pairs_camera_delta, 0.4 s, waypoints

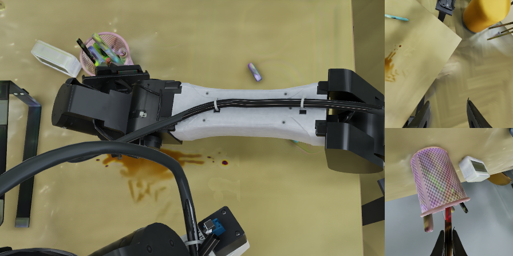R -140 -99 806, -30 -54 79, -95 11 -29, 8. L -1 167 495, 54 20 81, 49 71 -50, 44. Camera 873, -8 -27 -96

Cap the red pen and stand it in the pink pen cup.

R: position x=+3 y=+1 z=+11 rotation rx=-0.1 ry=+0.9 rz=+0.3 grip=-8 | L: position x=+0 y=+0 z=+0 rotation rx=+0.0 ry=+0.0 rz=-0.1 grip=+1
